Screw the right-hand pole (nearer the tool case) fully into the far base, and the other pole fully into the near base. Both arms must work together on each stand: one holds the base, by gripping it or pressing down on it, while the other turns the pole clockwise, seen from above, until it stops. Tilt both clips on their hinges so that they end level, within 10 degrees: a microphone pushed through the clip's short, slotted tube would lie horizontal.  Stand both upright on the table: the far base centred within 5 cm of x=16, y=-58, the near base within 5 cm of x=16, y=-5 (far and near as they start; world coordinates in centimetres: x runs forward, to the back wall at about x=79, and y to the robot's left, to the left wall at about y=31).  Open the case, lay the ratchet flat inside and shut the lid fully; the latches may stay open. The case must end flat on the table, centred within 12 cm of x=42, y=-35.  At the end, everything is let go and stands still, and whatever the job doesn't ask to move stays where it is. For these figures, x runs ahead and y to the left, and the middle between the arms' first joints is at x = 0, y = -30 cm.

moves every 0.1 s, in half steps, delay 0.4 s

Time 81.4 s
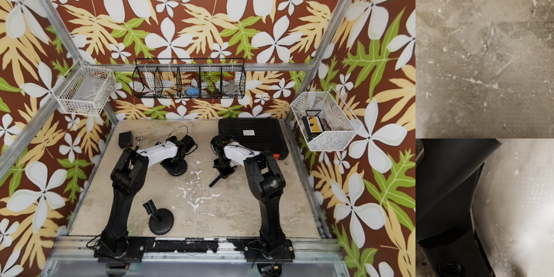C552 R516722361497600500548501412047 L442719382456585530554498584079

L500436483481526474481
L505448484481532470487
L509462481481538467480
L511476477481544467486
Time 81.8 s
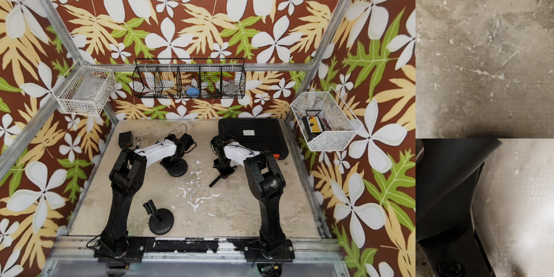C552 R516722361497600500548501412047 L442717380461589525556502583072

L514482475484546465480
L519480482490548463487
L521478488496548461480
L523474491501550460487
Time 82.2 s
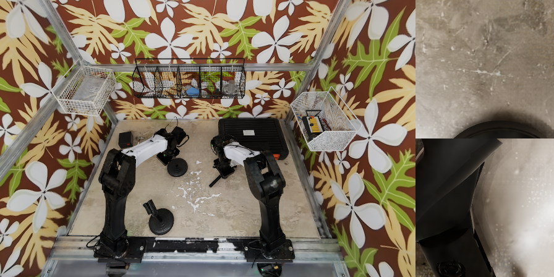C552 R516722361497600500548501412047 L441710379474594521565501576047

L524472492505550459484
L525472494510552459490
L525472494514552461493
L526470496516552461500
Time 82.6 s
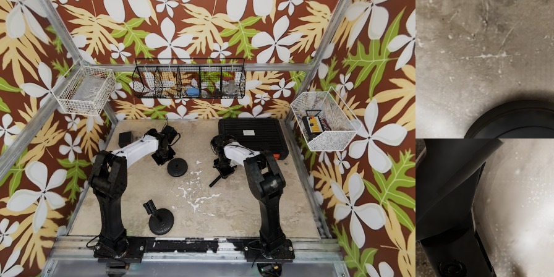C552 R516722361497600500548502412047 L440710376491598516578497562021

L529468499521552460495
L529466499524552461500
L527466500527550463500
L527464500532550462500
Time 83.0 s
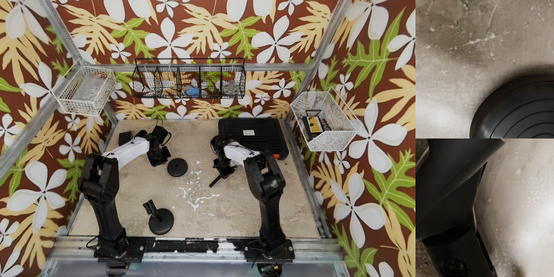C552 R516722361497600500548502412047 L439710374509598515588485545004

L528462502535550463500
L528460502537550463500
L528458505540550464500
L530456503541550465500
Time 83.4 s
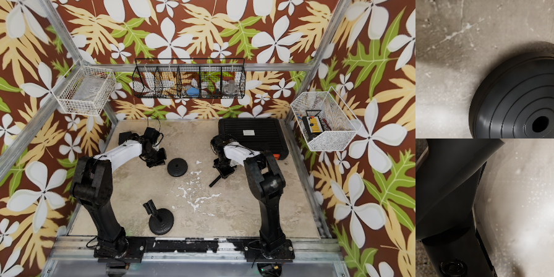C552 R516722361497600500548502412047 L439709373526595517592470526000

L527456503544548466500
L528454502547548466500
L526456498548544468500
L525454497549544469500
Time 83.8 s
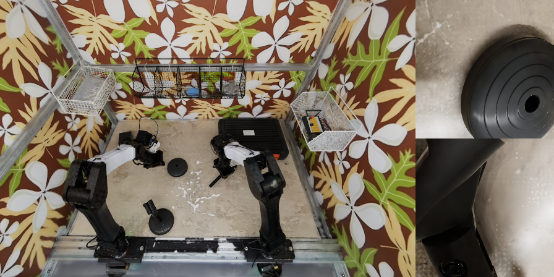C552 R516722361497600500548502412047 L439709372542589520590457504000

L523456494544538473500
L520458493540532476500
L520460493535526480500
L519462492529520482500
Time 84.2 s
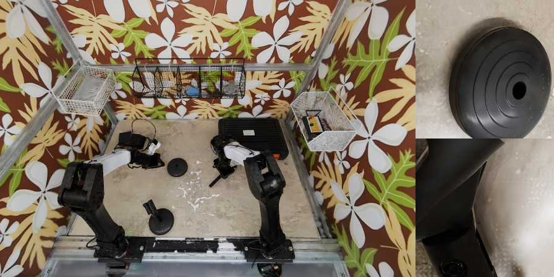C552 R516722361497600500548502412047 L439709370555580523584448483000

L516466491525516484500
L515468489521514485500
L513468491519512486500
L515466497518510487500
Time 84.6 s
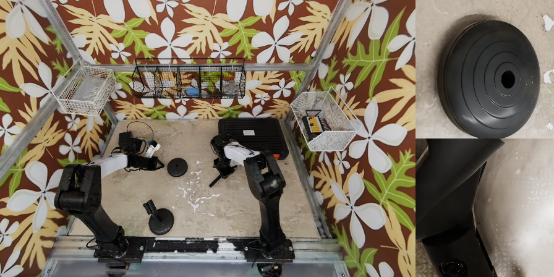C552 R516722361497600500548502412047 L439708368562574525578446468000

L516464498518510487500
L517464500515510487500
L517466500515510487500
L516466498513508488500
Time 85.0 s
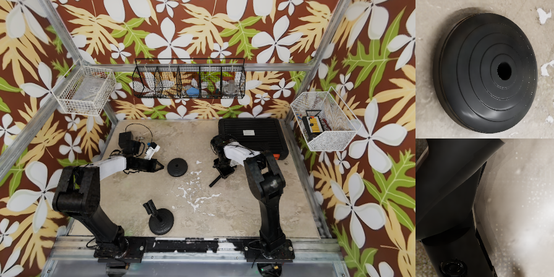C552 R516722361497600500548502412047 L439709367564572526576446464000

L514468499513508488500
L514468499513508488500
L514468499513508488500
L516468498513508488500
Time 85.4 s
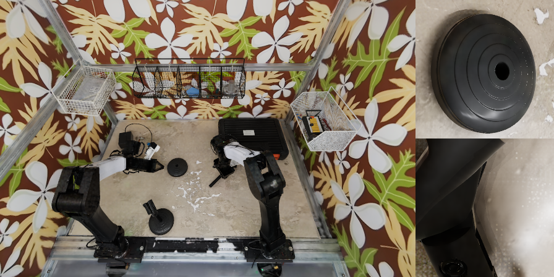C552 R516722361497600500548502412047 L439708367564572526575446463000

L516468498513508488500
L514470499512506489500
L513476501510506490500
L512478499509506491500
L512480499509506491500
L512480499509506491500
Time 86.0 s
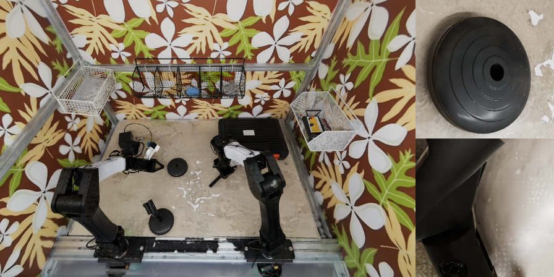C552 R516722361497600500548502412046 L439707367566570527574446461000

L512480499509506491500
L510480497509506491500
L510480497509506491500
L509482499507504493500
L507484500505504494500
L507486500505502494500
L507486500504502495500
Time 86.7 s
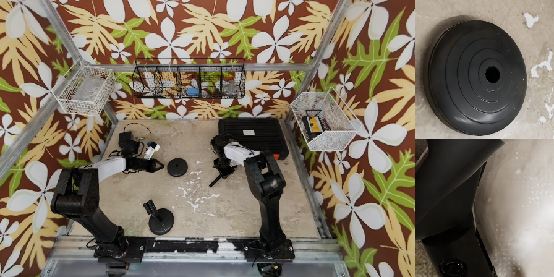C552 R516722361497600500548502412046 L440706367567569528573445460000

L507486500504502495500
L506486498504502495500
L507486500504502495500
L507486500504502495500
L507486500504502495500
L507486500504502495500
L507486500504502495500
L504488499505502496500
L504492499
L502496499
hold
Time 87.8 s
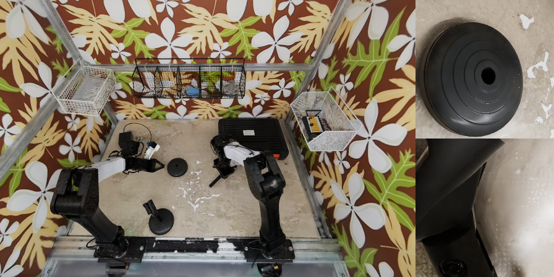C552 R516722361497600500548502412046 L440706367568568528572445459000

hold
hold
R500500500500500500460
R500500500500500500460
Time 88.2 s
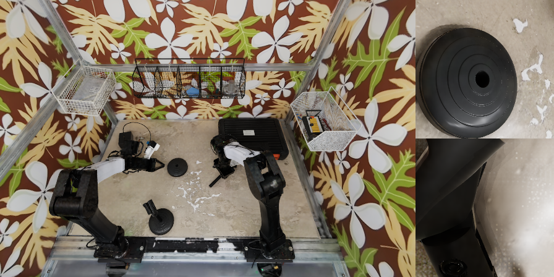C552 R516722361497600500548502412046 L440704367569567529572445457000

R500500500500502500475
R500502500500500500485
R500502500500500500486
R500502500500500500486
R500484500
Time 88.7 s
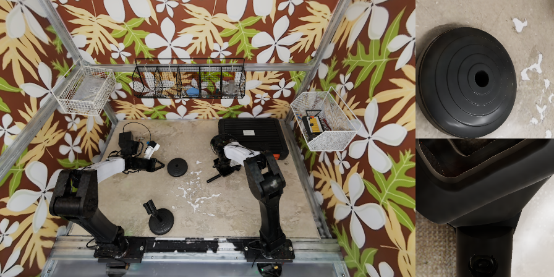C552 R516722361497600500548502412016 L441704367569567529571445457000

R502466499
R502444499
R502428499
R500438497
R502452496
